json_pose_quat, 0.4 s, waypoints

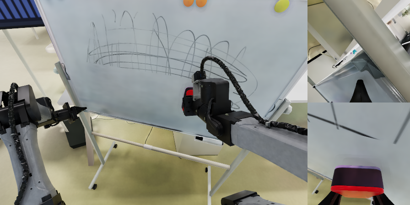R 362 -169 295, 89 7 -45, 7 -100 -1, 49. L 531 343 90, 68 -68 -29, 67 40 63, 0. Camera -65 0 676, 74 -5 -68, -4 -100 2
{"right": {"position": [0.362, -0.169, 0.295], "rotation": [0.021, -0.850, -0.028, -0.525], "gripper": 0.049}, "left": {"position": [0.531, 0.343, 0.090], "rotation": [0.595, 0.548, 0.588, -0.021], "gripper": 0.000}}

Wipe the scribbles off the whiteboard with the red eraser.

{"right": {"position": [0.347, -0.232, 0.302], "rotation": [-0.008, -0.844, -0.013, -0.537], "gripper": 0.008}, "left": {"position": [0.533, 0.342, 0.093], "rotation": [0.599, 0.547, 0.584, -0.021]}}
